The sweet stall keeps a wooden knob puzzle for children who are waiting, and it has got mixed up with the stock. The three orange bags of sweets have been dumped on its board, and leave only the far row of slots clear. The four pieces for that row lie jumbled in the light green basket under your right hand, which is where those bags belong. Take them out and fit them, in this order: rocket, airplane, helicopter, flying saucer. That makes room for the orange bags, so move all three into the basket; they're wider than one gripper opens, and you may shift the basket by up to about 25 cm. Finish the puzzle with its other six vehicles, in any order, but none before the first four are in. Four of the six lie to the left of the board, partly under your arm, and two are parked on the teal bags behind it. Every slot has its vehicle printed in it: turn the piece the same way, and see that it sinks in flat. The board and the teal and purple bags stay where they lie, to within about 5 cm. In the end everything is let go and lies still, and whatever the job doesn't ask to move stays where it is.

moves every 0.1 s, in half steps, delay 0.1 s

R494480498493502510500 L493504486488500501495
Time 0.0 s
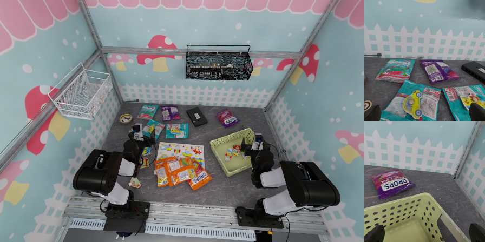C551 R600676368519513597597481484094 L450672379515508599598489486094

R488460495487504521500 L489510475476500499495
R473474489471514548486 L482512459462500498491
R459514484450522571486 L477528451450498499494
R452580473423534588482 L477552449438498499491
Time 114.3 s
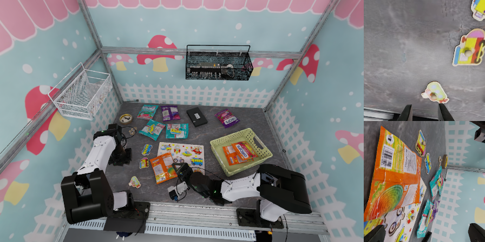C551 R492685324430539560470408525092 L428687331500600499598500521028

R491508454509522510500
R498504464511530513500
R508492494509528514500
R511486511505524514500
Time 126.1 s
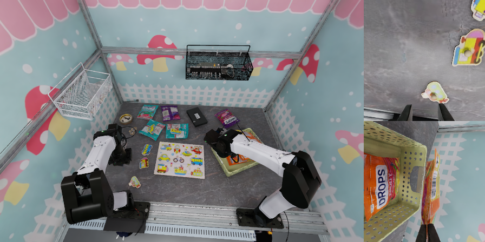C551 R577662354570547553537412528004 L428687331500600499598500521028

hold
hold
hold
R498520502500492502500
R498536506500484502500
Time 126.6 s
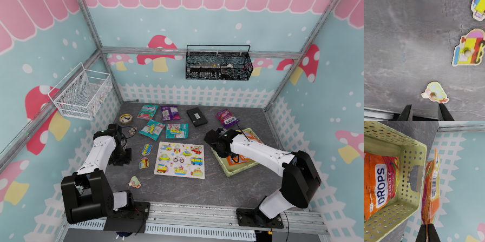C551 R578663353571547553537412529004 L428687331500600499598500521028

R498556508500480502500
R493554514504480506500
R485558521509486510500
R483564521511490511500
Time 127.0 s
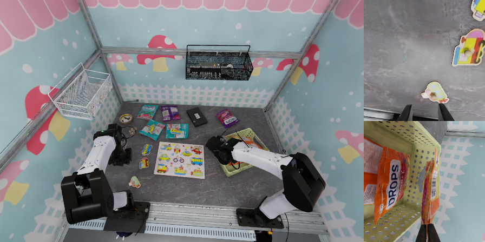C551 R579675351568547556531412536004 L428687331500600499598500521028

R483556521511494511500
R483550519509496510500
R483528519509498510500
R485510517509498510500
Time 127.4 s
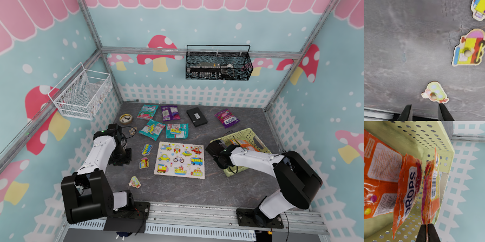C551 R579683352566547558531412535004 L428687331500600499598500521028

R489502515506498508500
R491500511504498506500
R492500508
R494500506
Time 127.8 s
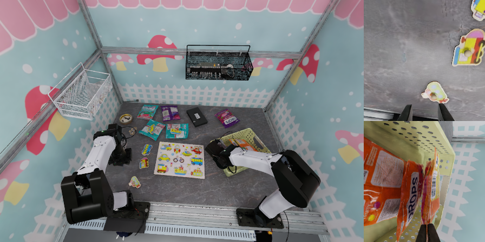C551 R578683353565547559533412533004 L428687331500600499598500521028

R494500506
R496500504
hold
hold
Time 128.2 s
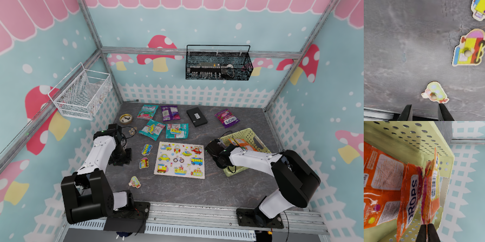C551 R577683354565547560533412533004 L428687331500600499598500521028

hold
R500500498500500502518 L513508479508496508500
R500498498500500502518 L524516457519494517500
R496496494500500502535 L542532422534488530500
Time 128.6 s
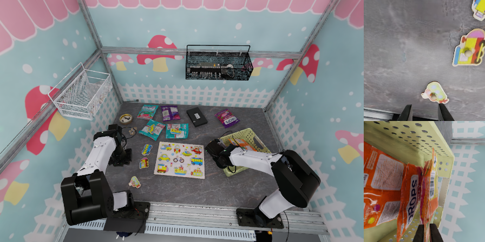C551 R577683354565547560533412533014 L429687330499600501598501521028

R491494490500500502523 L547538407546482539500
R487492489500500502513 L528544432540478532500
R487492491 L498528468525470521500
R490490495 L476512497511464513500
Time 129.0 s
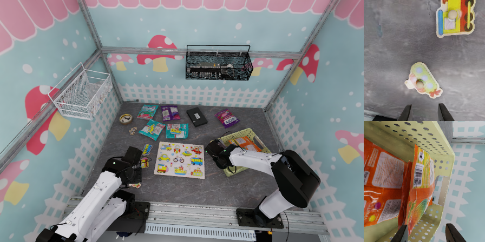C551 R577683353565547560533412534043 L439694315487597521598510516028

R490490499 L478502507507476510500
R492492500 L486502507506486508500
R490492503 L490502507504492506500
R490492503 L492502504504494506500
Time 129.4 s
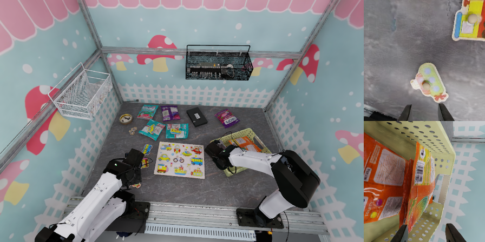C551 R577683352565547560533412534043 L437694315481596522595512528028

R490492503 L494502502
R494496500 L496502502
hold
hold
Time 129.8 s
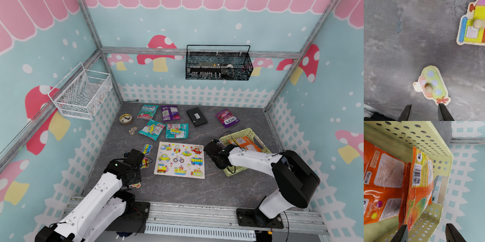C551 R576682353565547560534412533043 L436694316479595523594514531028

hold
hold
hold
L502496496498512498500
L504494492498524498500
